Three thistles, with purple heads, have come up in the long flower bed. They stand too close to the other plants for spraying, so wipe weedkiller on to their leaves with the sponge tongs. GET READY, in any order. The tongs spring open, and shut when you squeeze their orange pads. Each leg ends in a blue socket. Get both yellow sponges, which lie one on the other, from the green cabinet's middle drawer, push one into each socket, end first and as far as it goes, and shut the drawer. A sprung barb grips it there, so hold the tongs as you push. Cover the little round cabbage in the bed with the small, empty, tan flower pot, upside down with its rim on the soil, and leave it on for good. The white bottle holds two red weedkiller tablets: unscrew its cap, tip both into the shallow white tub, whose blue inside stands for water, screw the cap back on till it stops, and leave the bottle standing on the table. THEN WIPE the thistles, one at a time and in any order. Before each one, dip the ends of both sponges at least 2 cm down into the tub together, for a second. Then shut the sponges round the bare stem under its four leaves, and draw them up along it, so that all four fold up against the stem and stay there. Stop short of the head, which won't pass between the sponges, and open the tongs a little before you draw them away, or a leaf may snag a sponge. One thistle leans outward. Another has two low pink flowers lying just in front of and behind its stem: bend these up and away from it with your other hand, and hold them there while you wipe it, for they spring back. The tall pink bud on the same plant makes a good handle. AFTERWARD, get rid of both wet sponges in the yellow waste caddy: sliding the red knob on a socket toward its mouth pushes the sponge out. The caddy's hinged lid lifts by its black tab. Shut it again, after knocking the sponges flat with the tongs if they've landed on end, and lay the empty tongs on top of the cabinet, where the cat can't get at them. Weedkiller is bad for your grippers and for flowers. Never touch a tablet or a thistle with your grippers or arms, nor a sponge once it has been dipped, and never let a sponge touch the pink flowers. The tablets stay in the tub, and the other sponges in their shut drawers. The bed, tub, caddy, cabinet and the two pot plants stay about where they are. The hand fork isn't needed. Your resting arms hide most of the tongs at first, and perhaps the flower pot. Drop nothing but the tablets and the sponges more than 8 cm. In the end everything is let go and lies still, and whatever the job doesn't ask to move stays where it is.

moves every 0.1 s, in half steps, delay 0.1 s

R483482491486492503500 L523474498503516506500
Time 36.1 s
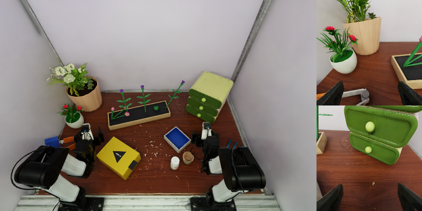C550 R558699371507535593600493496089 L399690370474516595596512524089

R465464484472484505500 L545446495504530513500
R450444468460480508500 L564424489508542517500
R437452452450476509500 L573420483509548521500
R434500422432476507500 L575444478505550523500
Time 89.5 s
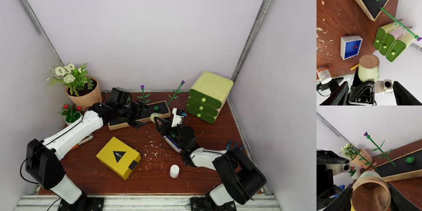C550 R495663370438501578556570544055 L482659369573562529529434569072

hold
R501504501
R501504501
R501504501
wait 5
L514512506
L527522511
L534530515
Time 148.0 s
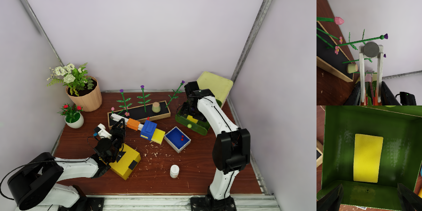C550 R544679382515594530590499457088 L449667368517499599518402496029

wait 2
R491510508500510500500
R488524517500524500500
R494540522500524500500
R494544525501518501500
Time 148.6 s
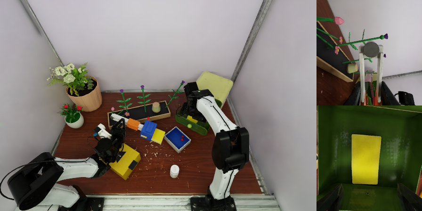C550 R545683383518595527587498450088 L449667368517499599518402496029

R497534525504510502500
R498524518506506500500
R500524514
R503526511
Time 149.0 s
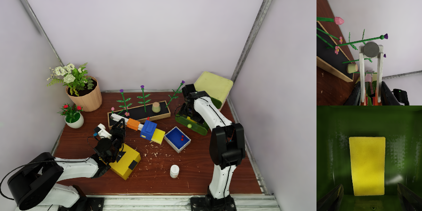C550 R544687385519594528584499446088 L449667368517499599518402496029

R503524511
R504524510
R503524509
R501518507
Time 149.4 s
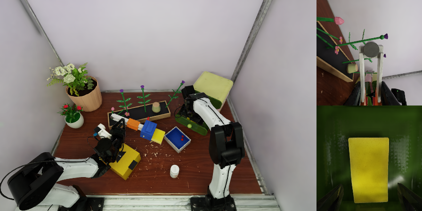C550 R544690386519594529584500446088 L449667368517499599518402496029

R503518506
R504518507
R504516504
R506514503
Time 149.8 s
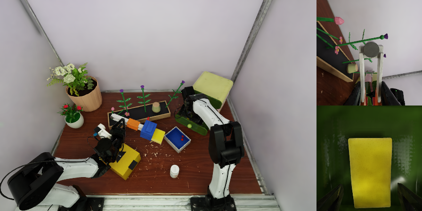C550 R544692387519594530584500446088 L449667368517499599518402496029

R504510502
R503508500
R503508500496498498495
R503508500496498498495
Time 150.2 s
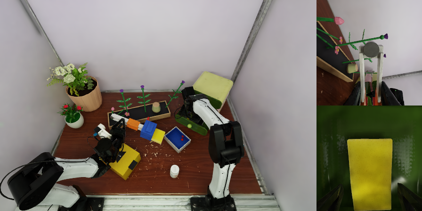C550 R544692387519594530584501446087 L449667368517499599518402496029

R503506500496498498490
R500502500497498500490
R499498499499498499490
R500496500500498500490
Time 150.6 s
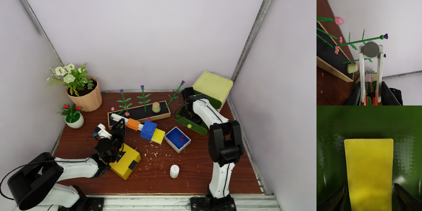C550 R545694387519594528584499446073 L449667368517499599518402496029

R500496500500498500490
R500496500500500500490
R499496501500500500490
R499496501500500500490
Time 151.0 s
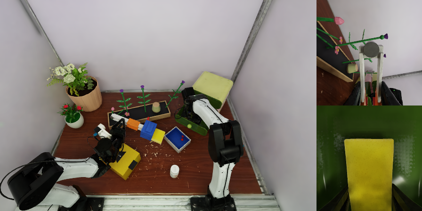C550 R545694387519594528584499446058 L449667368517499599518402496029

R499496501501500501490
R499498501501500501490
R499498501501500501490
R499498501501500501495
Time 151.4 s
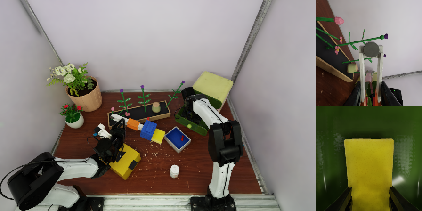C550 R545693387519594528584499446052 L449667368517499599518402496029

R499498501501500501495
R499498501501500501495
R499498501501500501505
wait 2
R494470497
R490442490
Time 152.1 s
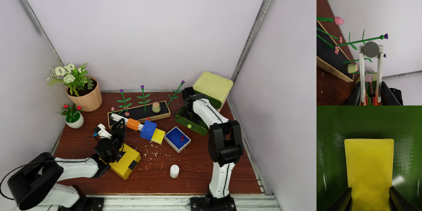C550 R545693387519594528584499446052 L449667368517499599518402496029

R489406488
R492384483
R491390467497492500500
R490408449492484500500
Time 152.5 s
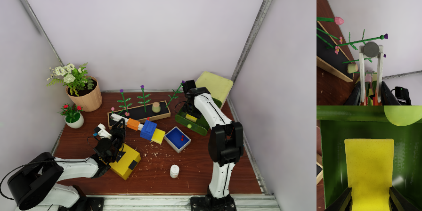C550 R544678389518593531585502447052 L449667368517499599518402496029

R485440423486470500500
R482456412484456501500
R480462403486448503500
R480468398487442504500
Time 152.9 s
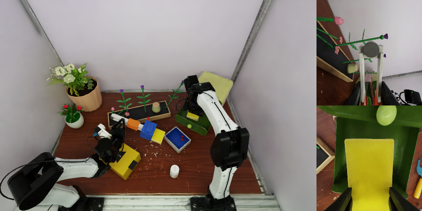C550 R543670380513595529592500460052 L449667368517499599518402496029

R477476398487440504500
R476480396489438505500
R476482396491438505500
R477486395491436505500
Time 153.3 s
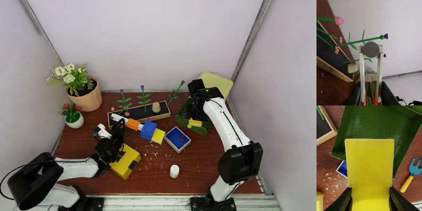C550 R541666366503596528599501486052 L449667368517499599518402496029

R476488396494436506500
R475492399494436506500
R474498403496436507500
R474502406496438507500
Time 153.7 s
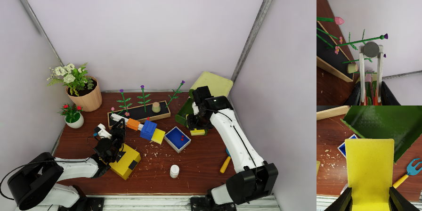C550 R539663351493596527599503514052 L449667368517499599518402496029

R472506413497438508500
R469508419498436507500
R468510429500436508500
R466512436501436510500
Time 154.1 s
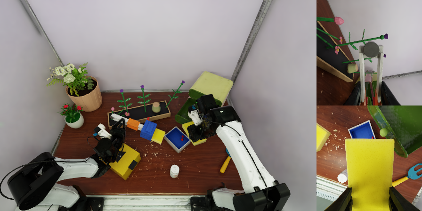C550 R537663342485596525592505538052 L449667368517499599518402496029

R464514448503438511500
R461516457504438510500
R457518472505438511500
R452516485510436513500
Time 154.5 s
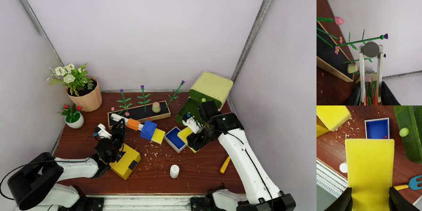C550 R533665334475595520576507565052 L449667368517499599518402496029

R449518504511438514500
R444518517514438514500
R438526537515438516500
R434532549515438516500
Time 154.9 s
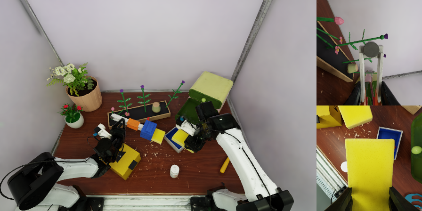C550 R528667337466592517555505583052 L449667368517499599518402496029

R448524538511454514500
R447520534510462513500
R447512526510470513500
R450508520505476511500
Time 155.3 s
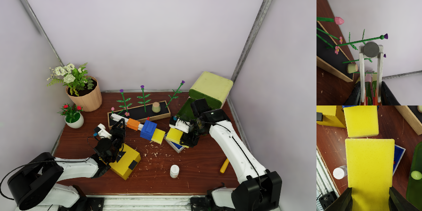C550 R522672344460590514539503592052 L449667368517499599518402496029

R452506516504484510500
R454500510503490509500
R453494509503492509500
R463492505501496507500
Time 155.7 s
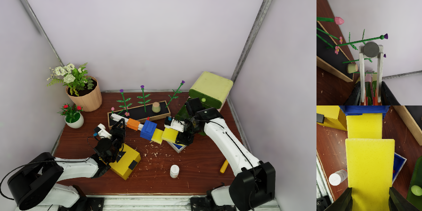C550 R517674346458590513532502595052 L449667368517499599518402496029

R469494505500498508500
R472494505498500507500
R470496504497500506500
R467496503
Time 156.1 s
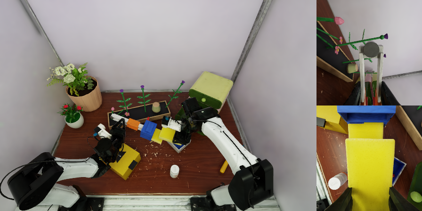C550 R514674347457589513531501595052 L449667368517499599518402496029

R469496505
R474496505
R482494504
R486494500
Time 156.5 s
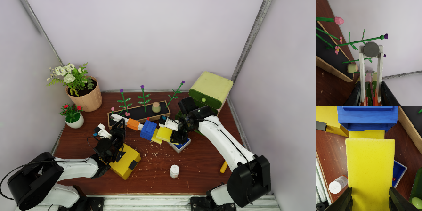C550 R511674348456589512531502595052 L449667368517499599518402496029

R489494500
R487496498
R487496498
R490496498
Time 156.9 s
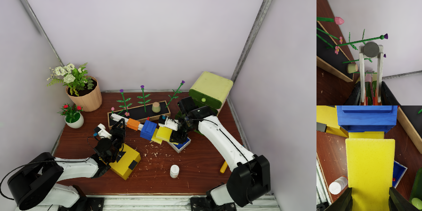C550 R511674348456589512531502595052 L449667368517499599518402496029

R494498500
R497498500
hold
hold
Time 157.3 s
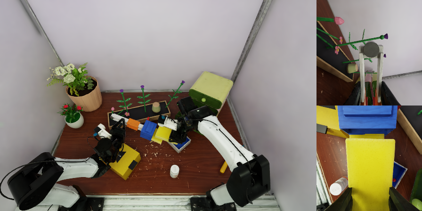C550 R510673348456589513532502595052 L449667368517499599518402496029

hold
R493500498501498501500
R490502498500496500500
R492502500
R496502498
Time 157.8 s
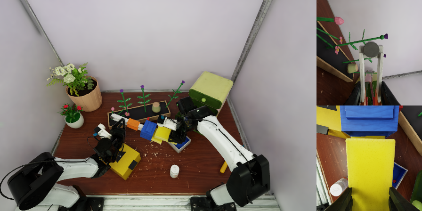C550 R509673348455589512531503595052 L449667368517499599518402496029

hold
hold
R497498500
R493498501
R489498503
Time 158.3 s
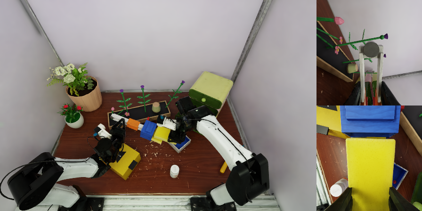C550 R508673348455588512530503595052 L449667368517499599518402496029

R489498503
R486498505
R484498507
R479496509
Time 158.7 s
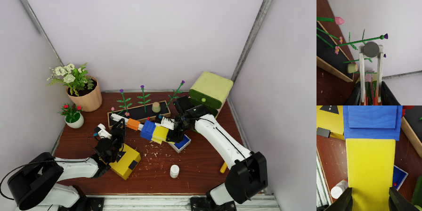C550 R506673348454588511529503596052 L449667368517499599517402496029

R474496511
R467494515
R463494516
R463494516
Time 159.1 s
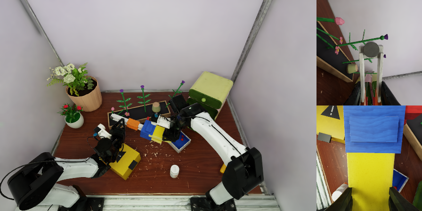C550 R501672350455589510529504596052 L449667368516499599517402496029

R466494516
R470494515
R477496511 L504500499
R477496508 L507500499
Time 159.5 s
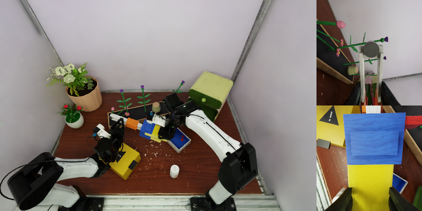C550 R497672352456589511530504595052 L447667368514499599517402496029

R477496508 L507500499
R476494509 L507500499
R473494509 L507500499
R473494509 L507500499
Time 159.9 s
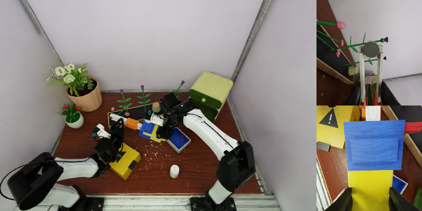C550 R495672352457589511531504595052 L447667368514499599518402496029

R477496508 L507500499
R483496505 L507498499
R486498505 L507500499
R489496505 L504500499
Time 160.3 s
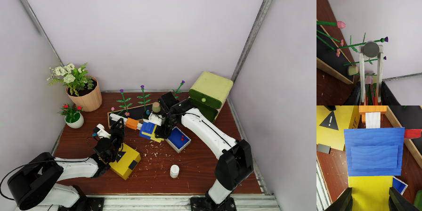C550 R494672352457589511531504595052 L447667368514499599518402496029

R489496505 L504498499
R489496505
R490498507
R490498507
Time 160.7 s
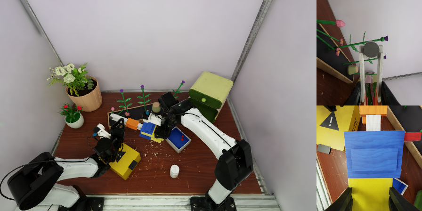C550 R493672352456589511531504595052 L448667368515499599518402496029

R491498505
R494496506
R496496504
R498496504
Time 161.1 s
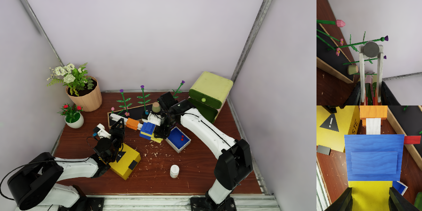C550 R492672353456589511530503595052 L448668368515499599518402496029

R500496503
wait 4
R501498501501500501538
R501498501501500501538
R504500499501500499522 L496500501
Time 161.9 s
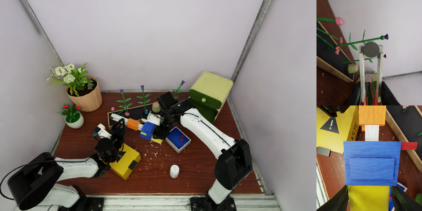C550 R491670354453587513530501595088 L450668367519499598517402496029

R513508490496500496500 L483498505501492499490
R516510488494500494500 L481498507501490499490
R514508489494500494500 L484498504501492499490
R537490481494500494500 L487498504501494499490
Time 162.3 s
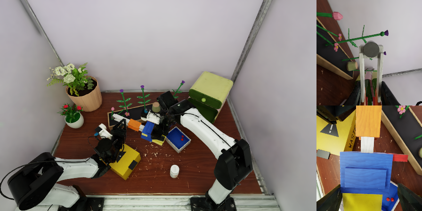C550 R491670354453587513530501596088 L450668367520499598517402496029

R557470476496500496500 L489498503501494499490
R563468482500512492500 L480476514504498516490
R557470490506524489500 L473454526505502531490
R547490500509536483500 L471434530507508545490
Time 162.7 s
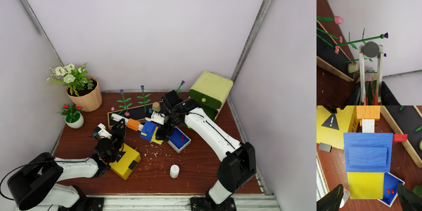C550 R498667352456589515533501594088 L446667369516500599523403496029

R544512508509546478500 L484422527507516551490
R544528511508552476500 L497432517503522558490
R545532515510556476500 L503450511497522564490
R545526521515560481500 L507458504496522565490
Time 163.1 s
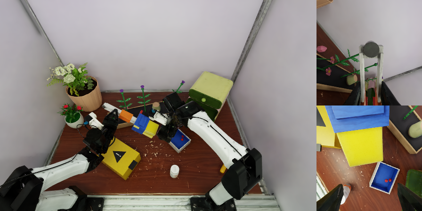C550 R503669353469592524551494586088 L440652373518496598543411488029

R546520522520562483500 L508460500496522565490
R546516525523562486496 L510458493496524565490
R545514526526562489500 L509456489497524564490
R546514528529562489490 L512454483497524561490
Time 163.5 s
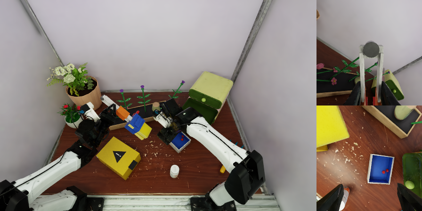C550 R508673354485592536570484570085 L440643374526502597566427484029

R545514526531562492492 L513456479497522561490
R545512526533560494490 L516460476497522561490
R545508529535560497492 L516464473499522562490
R543506531540560498490 L516466471499524562490
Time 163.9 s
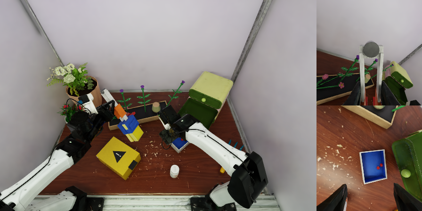C550 R513677356499588548584474548071 L441634372532509594582447477029

R543504531541560500491 L518468469500524561490
R542504529542558501490 L521470469499524559490
R543500531547558502491 L523472467500524558490
R542500529548556504490 L528478465500526558490
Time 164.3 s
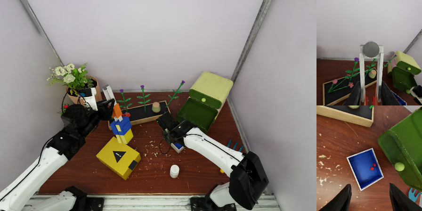C550 R518681358514580559592468523058 L442628369536517592591471470029

R542496526549554505491 L532484467499528559490
R540494528552552508493 L535494470499528559490
R540494528555552508500 L537500473496528559490
R540494528556550510500 L537508473496530559490
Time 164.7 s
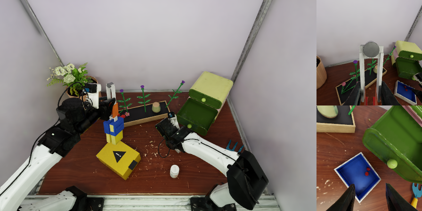C550 R522684361526569568595468497048 L446623365541525588591496459029

R539494526556548510500 L537508473497530558490
R540498525556548510500 L536512474500530558490
R539500524556546510500 L539514474500530558490
R539504521555546511500 L539516477499530557490
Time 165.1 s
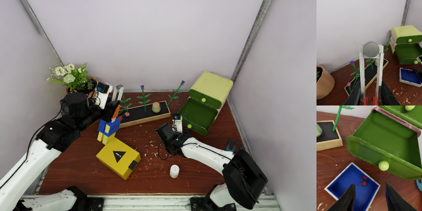C550 R527685364536555575593476472048 L453622362545536582582519446029

R541502516556544513500 L537518478500530555490
R541498516558544511500 L534522478502528557490
R543498517558544511500 L534524478502530557490
R545494524545534510500 L537526478502530557490
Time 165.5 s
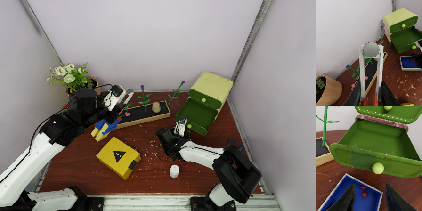C550 R531688366546540579588489454048 L460623360547546575566538435029

R547490529532526505500 L536528480502530554490
R549484536523518503500 L536534480502532554490
R546488539516512499500 L536538480502532554490
R551496548509508495500 L534540481502532554490
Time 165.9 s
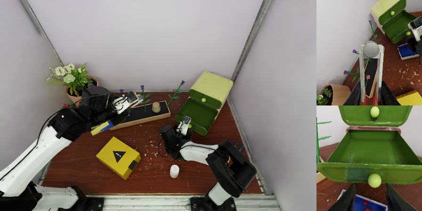C550 R536686372552533579584500445048 L466626358546556569544553427029

R554502559503504494500 L534540478503534552490
R541504546503502494500 L522532482500524541490
R538500552 L519532482501524538490
R538496560 L522532482501524538490
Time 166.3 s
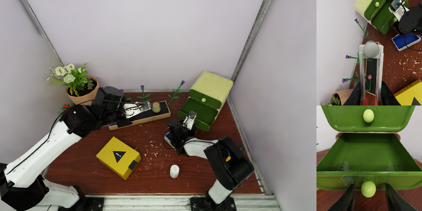C550 R544688380554532578583498444048 L472631356544564563523560424029

R534494556 L520528483499522534490
R541490566 L524536482499526537490
R539488570 L523542481499528540490
R534490562 L519538482499524534490
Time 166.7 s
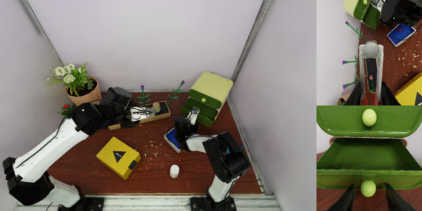C550 R550688389553533578583497444048 L477635355542569559504563423029

R540492565 L522542479499526537490
R541492566 L522544479499528540490
R537492559 L519536482499524534490
R531492550 L522546479498528538490
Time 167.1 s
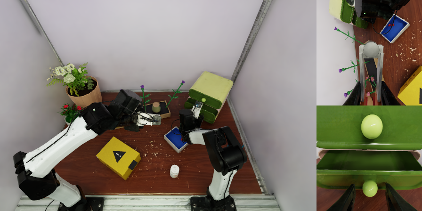C550 R555688397553533578583498444048 L481640353539574555488563423029

R523494539 L520554478498530541490
R522494534 L525564474498536547490
R522496532 L526572469496540548490
R518496522 L522576468495540549490
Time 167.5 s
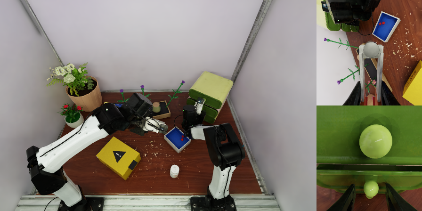C550 R559688403552533579584498445048 L487648350534581548463559428029

R511496514504504499500 L519576468493540551490
R508496509504504499500 L515576469492542549490
R507496507504504499500 L512580466492542549490
R508496506504504499500 L504586463489542549490
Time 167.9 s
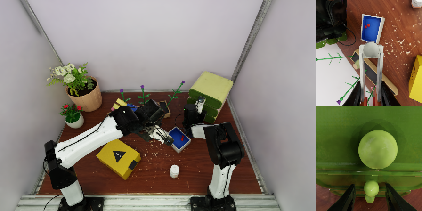C550 R559688404552533579584498445048 L493659347526588541440548436029

R508496506504504499500 L501588460486544549490
R508496506506504500500 L495592460483544549490
R507496504506504500500 L492594460481544546490
R507496502 L487596457476542545490
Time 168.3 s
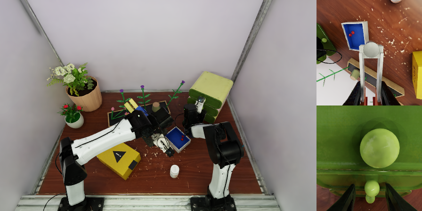C550 R559688405553532579584498445048 L495672344516593533421532448029

R507496502 L484590454475540543490
R506496500 L478574457478532538490
R506496500 L473566457477528533490
R504496499 L470556460478522529490
